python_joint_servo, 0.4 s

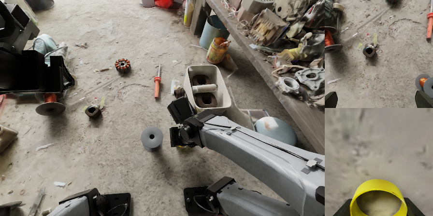R joints 25 78 36 -39 4 25, 207 -108 17, 16 0 -99, -1 -100 0, 59. L joints 13 76 97 -83 6 11, 272 232 310, 48 -1 -88, 0 -100 1, 92. Camera 58 -2 550, 49 -6 -87, -7 -100 3
right.servo_j([0.429, 1.365, 0.620, -0.679, 0.073, 0.431])
right.gripper.move(0.059)
left.servo_j([0.219, 1.324, 1.701, -1.455, 0.108, 0.184])
left.gripper.move(0.092)

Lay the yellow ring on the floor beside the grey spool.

right.servo_j([0.429, 1.315, 0.692, -0.804, 0.073, 0.431])
right.gripper.move(0.073)
